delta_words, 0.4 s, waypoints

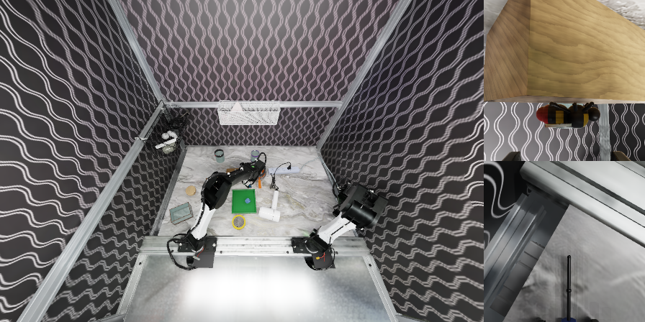R 582 873 241, 26 86 -43, -87 1 -50, 27. L -38 795 554, -52 58 63, -77 0 -63, 58. Camera 887, -1 78 63, 100 1 0

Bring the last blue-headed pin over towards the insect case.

R left 1 down 1 cw 1 close 15 L right 0 open 1
